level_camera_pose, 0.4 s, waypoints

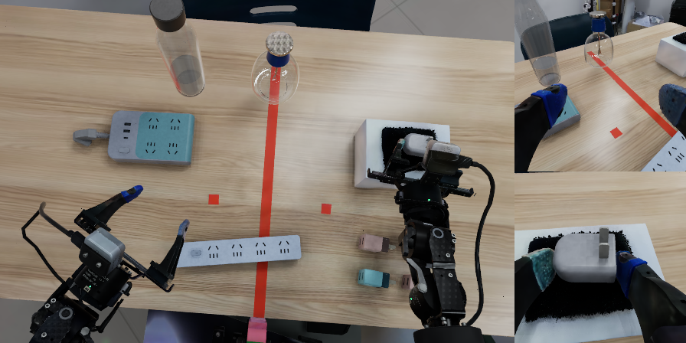R 289 667 218, 18 42 89, 98 -1 -20, 46. L -128 578 95, 57 10 81, 82 0 -58, 79. Camera 769, 2 97 25, 100 -2 0
R572667304518542589598499480046 L468645274557510581582500442079

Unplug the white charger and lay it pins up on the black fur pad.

R572667305518541589598500480033 L468645274557510581582500442080
